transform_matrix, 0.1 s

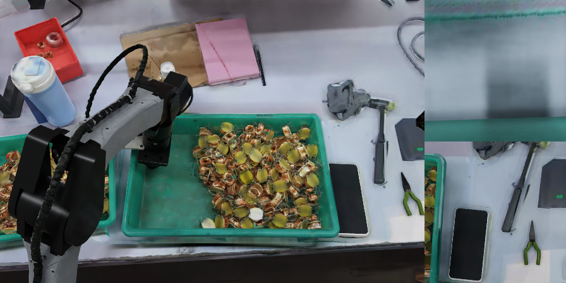R 274 -345 311, 46 2 -89, 0 -100 -2, 93. L 374 154 24, 0 21 -98, 99 -10 -2, 34. Camera 24 35 753, 47 -3 -88, -6 -100 0
right matrix: 0.889 0.003 0.459 0.274 -0.005 -1.000 0.017 -0.345 0.459 -0.017 -0.888 0.311; gripper: 0.093
left matrix: 0.103 0.995 0.001 0.374 0.972 -0.101 0.211 0.154 0.210 -0.021 -0.978 0.024; gripper: 0.034

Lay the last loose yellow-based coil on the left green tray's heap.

right matrix: 0.889 0.003 0.459 0.274 -0.005 -1.000 0.017 -0.345 0.459 -0.018 -0.888 0.311
left matrix: 0.100 0.995 0.015 0.376 0.974 -0.101 0.204 0.153 0.204 -0.006 -0.979 0.062; gripper: 0.030
